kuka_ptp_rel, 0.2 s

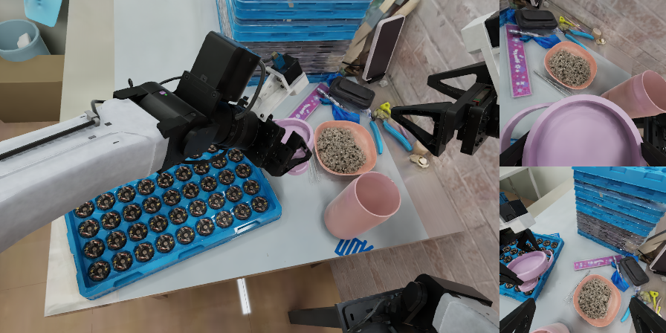R joints -26 56 59 -50 -45 -37, 275 -309 268, 73 44 -52, 50 -86 -2, 94. L joints -48 115 89 -17 30 -3, 297 -149 153, 5 -80 -59, -86 -33 37, 88. Camera 65 6 566, 42 -18 -89, -20 -97 10

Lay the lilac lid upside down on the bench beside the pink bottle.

R: PTP_REL {A1 0.03, A2 -0.03, A3 -0.17, A4 0.10, A5 0.02, A6 0.03}
R: GRIP(94.6)
L: PTP_REL {A1 -2.60, A2 3.51, A3 3.01, A4 -1.80, A5 -4.62, A6 6.07}
L: GRIP(70.1)
